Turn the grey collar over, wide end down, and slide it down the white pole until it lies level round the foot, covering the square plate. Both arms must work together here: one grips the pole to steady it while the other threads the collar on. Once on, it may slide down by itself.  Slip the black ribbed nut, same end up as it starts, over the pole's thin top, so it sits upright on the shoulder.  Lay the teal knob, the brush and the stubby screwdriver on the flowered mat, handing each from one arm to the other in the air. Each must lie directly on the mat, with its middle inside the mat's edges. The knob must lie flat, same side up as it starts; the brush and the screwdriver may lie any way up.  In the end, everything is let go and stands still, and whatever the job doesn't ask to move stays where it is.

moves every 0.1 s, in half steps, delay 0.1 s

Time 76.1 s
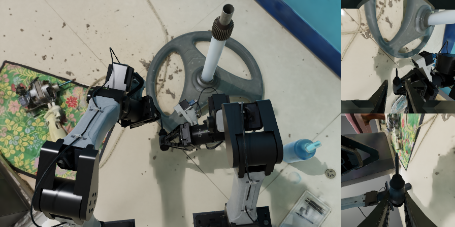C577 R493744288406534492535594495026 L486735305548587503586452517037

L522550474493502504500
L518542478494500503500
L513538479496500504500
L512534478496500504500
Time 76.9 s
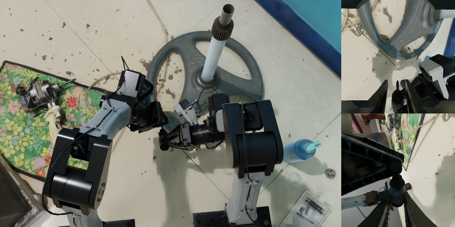C577 R493744288406534492535594496026 L492745304548587501586452518037

L505506487499502501490
L505506487499502501490
L505506487499502501482
L505506487499502501486
L505506487499502501479
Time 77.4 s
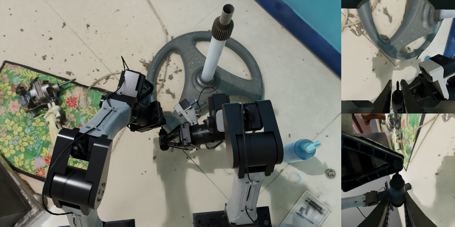C577 R493743288406534492535594496026 L492745304548587501586452518021

L503506489499502501485
L502506490
L500506492
R500500500500500500517 L500504492
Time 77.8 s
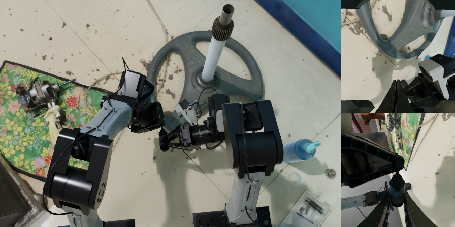C577 R493744288406534492535594495026 L492745303549587500586452518005

R500498503500500500517 L500504494
R522492506497500500514 L485508492
R546488508 L469508502
R584490522507502490500 L438520504503496506496
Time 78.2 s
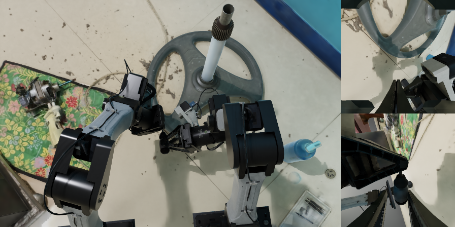C577 R494742286407535489536593490041 L493746301548588498586453518005

R609496529516502485500 L405534507504494516496
R627534518514504457491 L378546513504490524496
R633566504511506432491 L362556517503490530496
R635576491497514415495 L350566512502488534496
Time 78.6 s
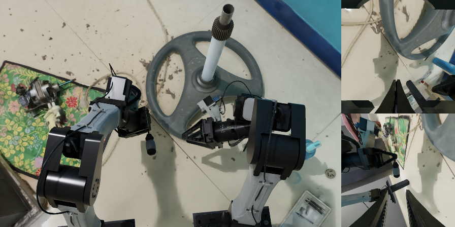C577 R509740290409540496540591487037 L481750300542591500588459522005

R638576477480522409500 L344566512502490537496
R638578472470532407500 L341562507500490538496
R641578469470540407500 L340560505500492538496
R644570469472546409500 L337558505499492540496
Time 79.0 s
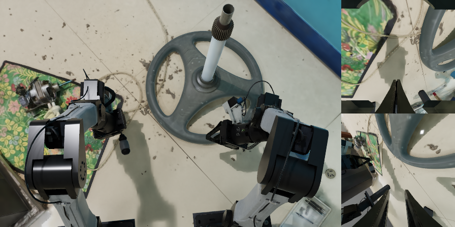C577 R531750292437578507576563485033 L456761302524597502592477531005

R648562468473550407500 L336556504499492540496
R647558466476552410500 L348552508500494538496
R647554463477552412500 L361546516503496535496
R615560477479542434500 L403548517502498526496
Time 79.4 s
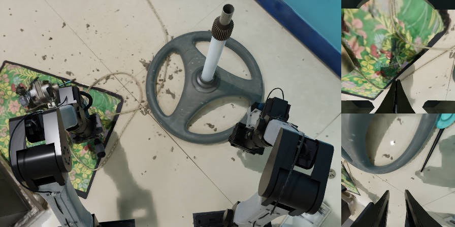C577 R552759291479597512591524466033 L433771300506600501593494537005

R582566491481530457500 L439550514502500517496
R547556486481520477500 L466546513501502510496
R530536485485514487500 L474536513
R524516494493512490500 L477520516
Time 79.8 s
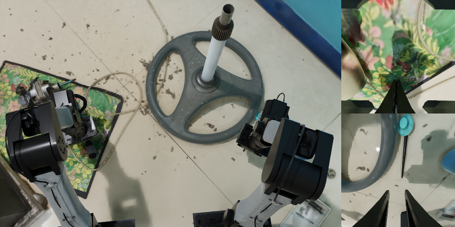C577 R561766290499600509589505455033 L426778300498600501593501537005

R521514496495510491500 L477506519
R519514493493510493500 L478500521506498503496
R516514493493508493500 L478500521506498503496
R513510493495508494500 L480500519
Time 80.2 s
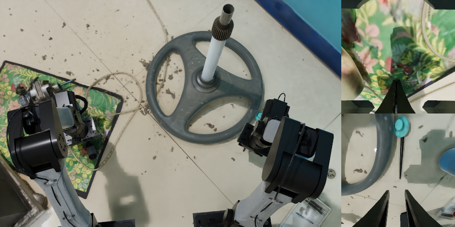C577 R563767290502600507588502453033 L426781300498600500593502536005

R507506496497504497500 L478500518
R504502499 L483500514
L489502505
L496502501
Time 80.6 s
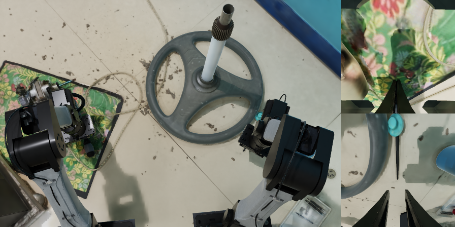C577 R564768290504600506587499451033 L424781302497600502593502537005

hold
hold
hold
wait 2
R501534504 L500498500500500500529
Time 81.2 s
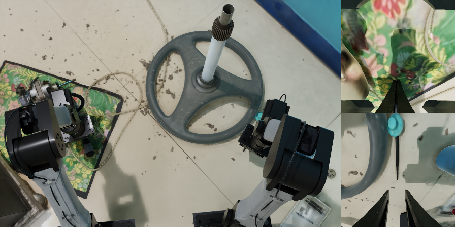C577 R564768290504600506587499451033 L424781302497600502593502537005

R503566506 L500498500500500500529
R499574499 L500496500500500500519
R496562490494500503500 L500494500
R497544497 L501454499
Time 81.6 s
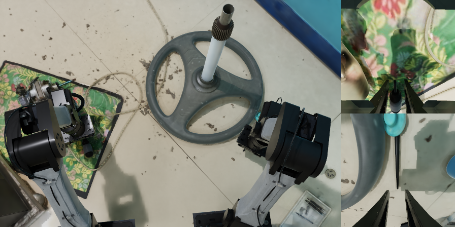C577 R565777291504600506587500450033 L424781302497600502593502537032

R499538499 L503414497
R499530496 L540386498506502480500
R497524494 L576376502514504462500
R497514494 L622396487516506441500
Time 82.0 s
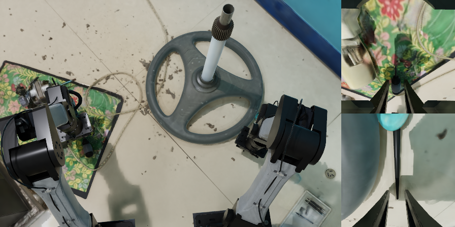C577 R565785291504600506587499450033 L425770301500600501593500537032

R497506497 L651412476514508427500
R496504496 L666414470512510420500
R497502494 L672406470514512416500
R497502494 L672394470515512414500
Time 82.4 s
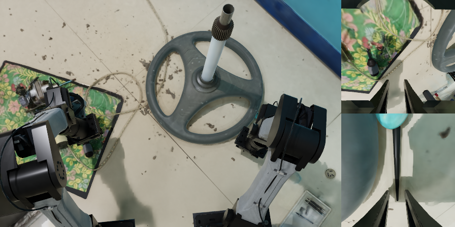C577 R565785291504600506587499450033 L442758297530595506589470534032

R497502494 L669388467514512413500
R496502496 L667388467511512413500
R497502494 L664388467510512414500
R497502494499500501484 L642424484506508434500
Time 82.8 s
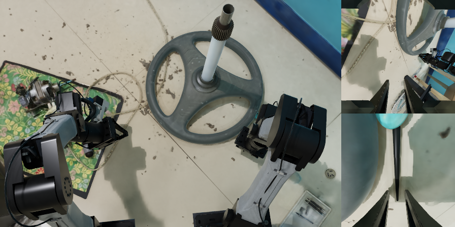C577 R565785291504600506587499450033 L464746294564577508573437526032

R496502496499500501484 L622458504501504455500
R495504494499500501476 L579474502495500472500
R496504496499500501483 L546484482485498481500
R495504494499498501495 L523490478485496484500
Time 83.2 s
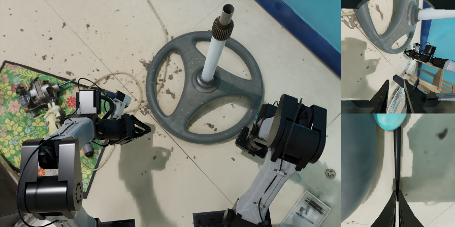C577 R566785291505600506587499450007 L480741296577563510561423518032

R493504496499498501495 L516494479489498488500
R500502492500502503495 L516494476490500490500
R506500489500506503495 L515496478490502490500
R517500484499510501495 L513496482495502491500
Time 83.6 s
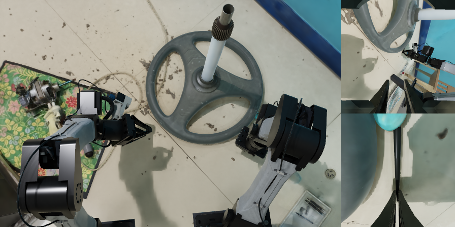C577 R566785291504600506587499450007 L481740295579561509558422522032

R527500480499514501495 L510496488497502494500
R536500474497518500495 L507498490
R536498474496516498495 L503498497
R523498481496510498495
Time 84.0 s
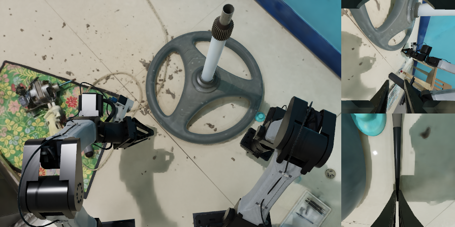C577 R570785289503600507582501443007 L482740293581559507556420524032

R512498486496504498495
R503498492
R502498493
R502498493
R502498493
R502498493
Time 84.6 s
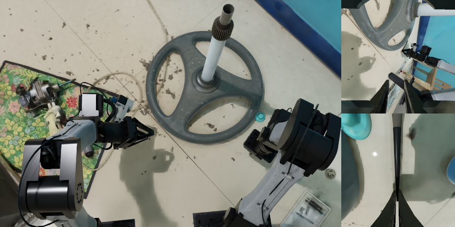C577 R572785288504600506580501440007 L482740293581559507556420524032

R503498494
R502498496
R502500496
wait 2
R487460498501498501495
R475420496503496506495
R431396505512484519495
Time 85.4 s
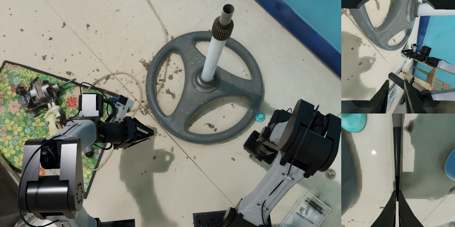C577 R571783285502600501580499441006 L482740293581559507556420524032

R399392527525474529495
R356406523526464542495
R334418513524458552495
R324426512521454560495
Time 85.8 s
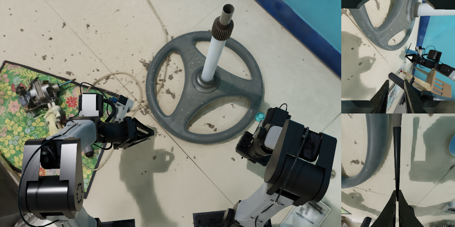C577 R556767283490599504586511451006 L482740293581559507556420524032

R319428509518452563495
R313432509515452566495
R309432504514450567495
R310432503509452568495
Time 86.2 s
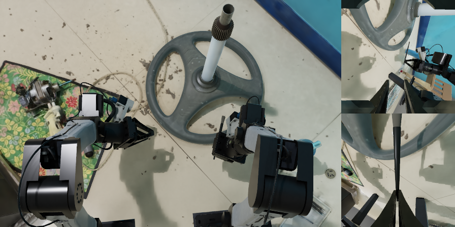C577 R534758282467594502590532471006 L482740293581559507556420523032

R313428509508452567495
R334432513507458562495
R356440501501466557495
R405460496497480541495
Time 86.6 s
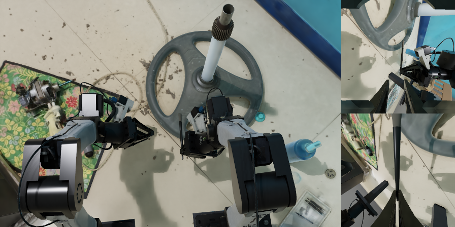C577 R505750281442581490581558497006 L482740293581559507556421523032

R441470498499488528495
R465478503499496520495
R472482505501496516495
R474484505502496514495
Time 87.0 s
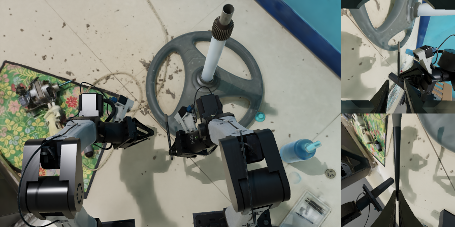C577 R498747280435575486576565500006 L482740293581559507556420523032

R474486505501496513495
R479488504502496511495
R486492502500498508495
R494496500
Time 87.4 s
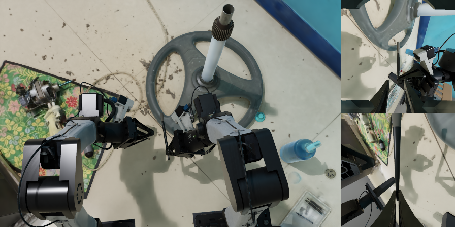C577 R496746281433572485573568501006 L482740293581559507556420523032

hold
hold
hold
hold
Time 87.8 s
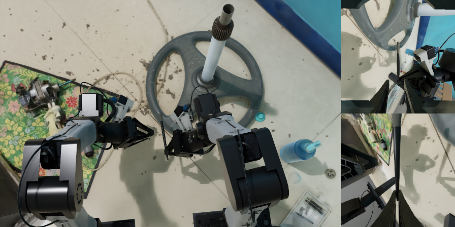C577 R495745281431571484571570501006 L482740293581559507556420523032

L521514496499500501500
L543530493497502503500
L550536489490500501500
L541540486482496501500
L529544487479494501500
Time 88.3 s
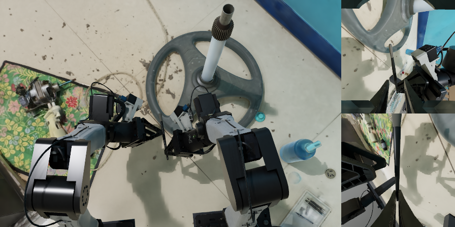C577 R495745281431571484571570501006 L489742294581559509557419516032

L523544487479494504500
L519538488483494502500
L514534489484494501500
L507528490484494501500
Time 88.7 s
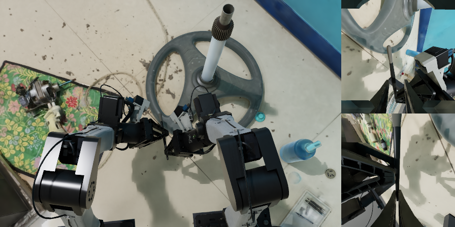C577 R495745280431571484571570501006 L493745294581559508557420518032

L505524490486496502500
L502516496489496502500
L501510499492498500500
L500510500492498500500
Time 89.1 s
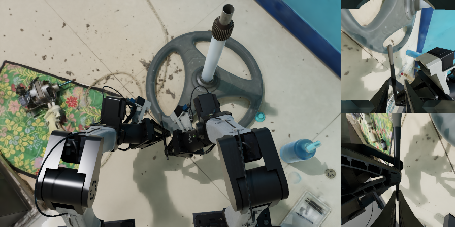C577 R495745281431571484571570501006 L494746294580559507557420520032

L500510500493498501500
L500510500493498501500
L500510500493498501500
L500510500493498501500
L500510500493498501500
L500510500494498500483
L501510501494498500483
L501506501497498500475
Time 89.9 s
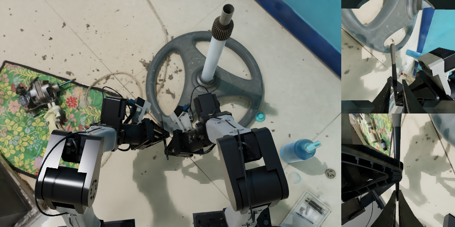C577 R495745281431571484571570501006 L494746293580559507557421522025

L503502506500500500484
L503498506501500499494
L503498506501500499494
R500500500500500500517 L503498503501500499494
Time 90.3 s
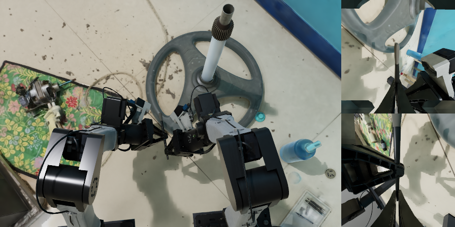C577 R495745281431571485572570501007 L494747293580560506557421524006

R500498500500500500517
R521474508501500499512 L489510500
R541452517 L476524492
R577454540517494495500 L441540481497492511494
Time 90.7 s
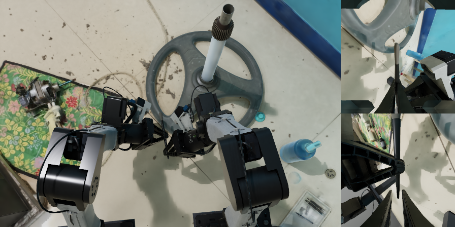C577 R497744279432571481572569498022 L494748293580560506557421524006

R603466560536484491500 L410546475494484520494
R627508567549470482537 L375556458489474535494
R638544565557456473537 L356564443483470546494
R648568561556446466517 L345562440481468553494
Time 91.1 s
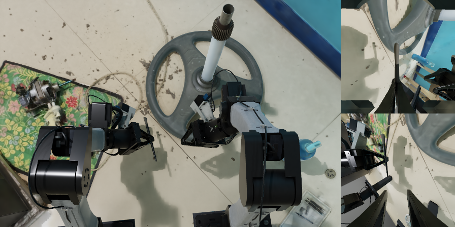C577 R513740289436576488576565508050 L480755291573568511561429535006

R654576553552442462500 L339554446483470557494
R658572557549438459500 L336546443484470559494
R660566556547436459500 L335542436483472560494
R663564553541434459500 L335538424478472562494
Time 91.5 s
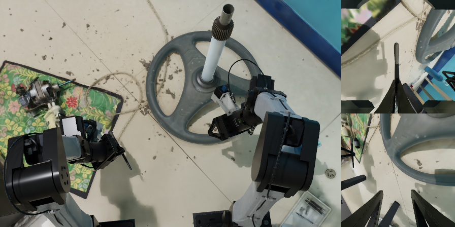C577 R535751299452588497579545542058 L456764283551585515566451556006

R663562550537434457500 L335534419473472561494
R661558549534434457500 L334530423473476561494
R660554547531436457500 L332528430471478560494
R639546537522442462500 L340532447476486556494
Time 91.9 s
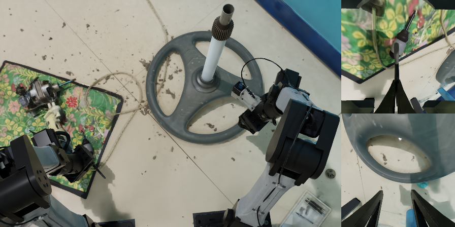C577 R560761309471595507569516570058 L430769274522597511564477573006

R618538526515450466500 L347538466479490550494
R570522511508464479500 L392550473482496536494
R535512500502478487500 L434554474484500524494
R516504496499488493500 L474550472486502511494
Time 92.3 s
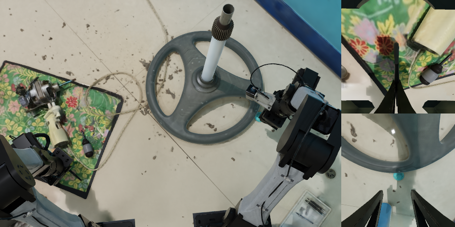C577 R576767314482598512554500584058 L411774272501600506561494579006

R511504498499496496500 L487540474490502507494
R509504497 L489522480493502504494
R507504496 L491508481496500504494
R506504497 L489502483496500504494
